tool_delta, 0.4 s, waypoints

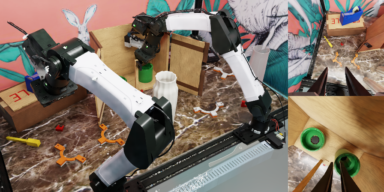R -15 695 1102, -33 91 23, 55 -1 84, 19. L -261 522 658, -39 79 47, 76 -1 64, 43. Camera 797, 0 62 78, 100 0 0

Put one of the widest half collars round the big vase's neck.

R477486460500493502499 L500500500500500500499
